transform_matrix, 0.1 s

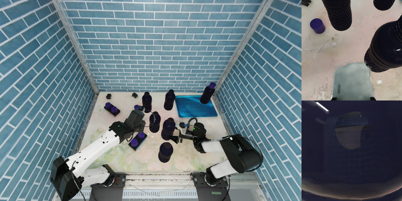R 257 -72 130, 27 95 -13, 96 -28 -1, 74. L 283 123 199, 65 -22 -73, -34 -94 -2, 34. Camera -115 70 882, 65 -2 -76, -1 -100 2
right matrix: 0.046 0.961 0.274 0.257 0.126 -0.278 0.952 -0.072 0.991 -0.009 -0.134 0.130; gripper: 0.074
left matrix: 0.682 -0.338 0.649 0.283 -0.259 -0.941 -0.218 0.123 0.684 -0.019 -0.729 0.199; gripper: 0.034

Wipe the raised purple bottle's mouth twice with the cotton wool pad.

right matrix: 0.045 0.961 0.275 0.257 0.126 -0.278 0.952 -0.072 0.991 -0.008 -0.133 0.130; gripper: 0.035
left matrix: 0.592 -0.368 0.717 0.317 -0.232 -0.930 -0.285 0.133 0.772 0.003 -0.636 0.204; gripper: 0.000
